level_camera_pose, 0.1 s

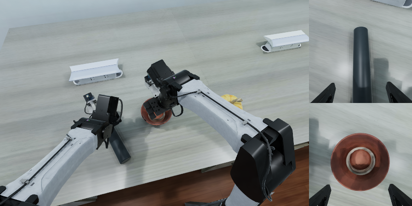R 22 563 320, -17 95 26, 84 0 55, 91. L -216 598 282, -35 78 52, 84 1 54, 79. Camera 701, 0 86 52, 100 0 0
R505641330483595526584500555091 L446649320465578552584501554079

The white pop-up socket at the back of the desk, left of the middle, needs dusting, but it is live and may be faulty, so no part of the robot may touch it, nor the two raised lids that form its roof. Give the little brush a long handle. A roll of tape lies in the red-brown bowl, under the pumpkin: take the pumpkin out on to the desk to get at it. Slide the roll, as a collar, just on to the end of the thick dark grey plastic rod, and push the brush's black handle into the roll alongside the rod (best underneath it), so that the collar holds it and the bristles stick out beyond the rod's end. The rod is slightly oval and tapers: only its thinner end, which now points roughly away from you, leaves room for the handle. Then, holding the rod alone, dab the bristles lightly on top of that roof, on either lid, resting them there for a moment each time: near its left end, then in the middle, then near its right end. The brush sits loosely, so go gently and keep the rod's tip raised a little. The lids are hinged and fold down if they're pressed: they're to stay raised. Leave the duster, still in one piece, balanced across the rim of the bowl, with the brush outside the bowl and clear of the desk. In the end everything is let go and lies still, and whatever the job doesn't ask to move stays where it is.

R504646333487597520584500554092 L445656322465578552584501554078
